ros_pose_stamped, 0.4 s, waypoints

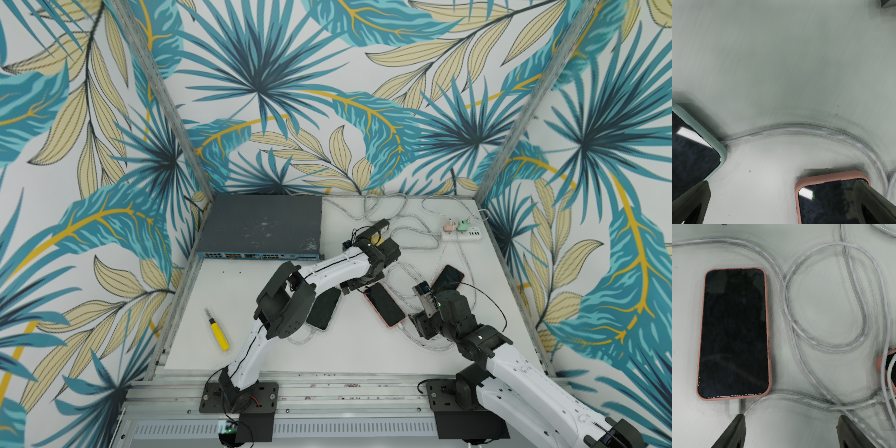R 210 -208 73, 59 27 -76, 46 -89 5, 58. L 322 -24 66, 30 10 -95, 41 -91 3, 93. Camera -106 59 897, 62 -2 -78, -1 -100 1
right_pose: {position: {x: 0.2103, y: -0.2075, z: 0.0728}, orientation: {x: -0.908, y: -0.231, z: -0.343, w: 0.062}}
right_gripper: {position: 0.0583}
left_pose: {position: {x: 0.3221, y: -0.0239, z: 0.0663}, orientation: {x: -0.965, y: -0.208, z: -0.159, w: 0.017}}
left_gripper: {position: 0.0932}

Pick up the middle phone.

right_pose: {position: {x: 0.1863, y: -0.1866, z: 0.0600}, orientation: {x: -0.928, y: -0.249, z: -0.270, w: 0.067}}
right_gripper: {position: 0.0477}
left_pose: {position: {x: 0.2930, y: -0.0783, z: 0.0539}, orientation: {x: -0.966, y: -0.254, z: -0.036, w: 0.017}}
